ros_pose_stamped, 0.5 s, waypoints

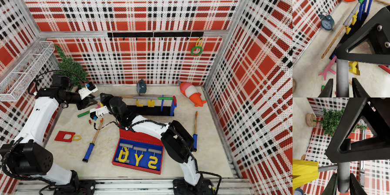R 396 173 280, 76 65 -8, -2 15 99, 19. L 378 223 271, 46 -58 -68, -86 -47 -18, 32. Camera -124 -61 882, 65 -1 -76, -1 -100 0
right_pose: {position: {x: 0.3955, y: 0.1727, z: 0.2802}, orientation: {x: 0.262, y: 0.687, z: 0.596, w: 0.323}}
right_gripper: {position: 0.0187}
left_pose: {position: {x: 0.3777, y: 0.2229, z: 0.2713}, orientation: {x: 0.768, y: -0.500, z: 0.380, w: 0.127}}
left_gripper: {position: 0.0317}

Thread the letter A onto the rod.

right_pose: {position: {x: 0.3956, y: 0.1723, z: 0.2802}, orientation: {x: 0.269, y: 0.686, z: 0.595, w: 0.320}}
right_gripper: {position: 0.0143}
left_pose: {position: {x: 0.3763, y: 0.2225, z: 0.2746}, orientation: {x: 0.766, y: -0.501, z: 0.382, w: 0.126}}
left_gripper: {position: 0.0138}
